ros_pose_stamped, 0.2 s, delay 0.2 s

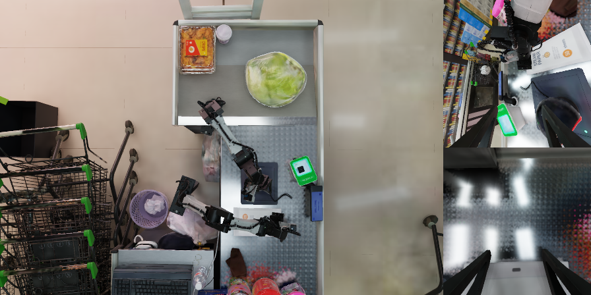R 561 -179 14, 55 18 -82, 32 -95 0, 79. L 378 -39 231, 64 -48 -59, -74 -18 -65, 67. Camera 159 61 1976, -3 2 -100, 94 35 -2
right_pose: {position: {x: 0.5608, y: -0.1790, z: 0.0142}, orientation: {x: -0.940, y: -0.157, z: -0.299, w: 0.048}}
right_gripper: {position: 0.0794}
left_pose: {position: {x: 0.3780, y: -0.0385, z: 0.2307}, orientation: {x: -0.627, y: 0.636, z: -0.445, w: 0.068}}
left_gripper: {position: 0.0673}

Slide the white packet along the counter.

right_pose: {position: {x: 0.4718, y: -0.2019, z: -0.0006}, orientation: {x: -0.945, y: -0.209, z: -0.245, w: 0.058}}
right_gripper: {position: 0.0797}
left_pose: {position: {x: 0.3303, y: -0.1228, z: 0.1974}, orientation: {x: -0.440, y: 0.715, z: -0.531, w: 0.112}}
left_gripper: {position: 0.0617}
